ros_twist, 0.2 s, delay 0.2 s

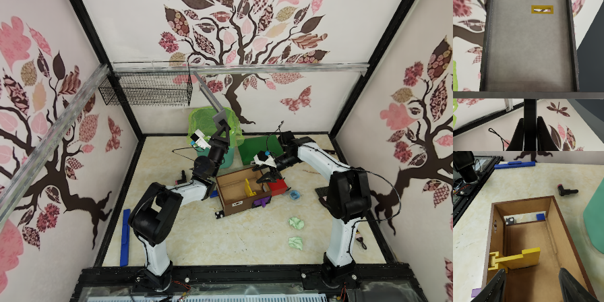R 350 -66 165, -16 83 -54, 99 17 -3, 58. L 452 62 345, 82 -35 45, -46 8 89, 12. Camera -124 62 889, 64 0 -76, -2 -100 -1

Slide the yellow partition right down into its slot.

right_twist: {linear: {x: 0.004, y: 0.024, z: -0.019}, angular: {x: 0.00, y: -0.04, z: 0.09}}
right_gripper: {position: 0.058}
left_twist: {linear: {x: 0.002, y: 0.001, z: -0.001}, angular: {x: 0.00, y: 0.00, z: 0.00}}
left_gripper: {position: 0.000}
